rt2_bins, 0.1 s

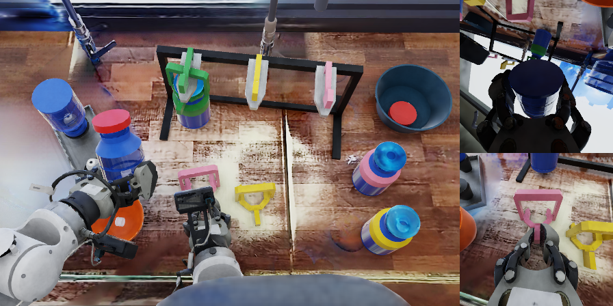R 412 74 32, 85 18 -50, 21 -98 0, 10. L 433 193 183, 74 -46 -49, 32 89 -33, 85. Camera 166 20 893, 38 0 -92, 0 -100 0

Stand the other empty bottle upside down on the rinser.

0 128 128 127 129 128 127 181 128 128 128 128 128 130 97
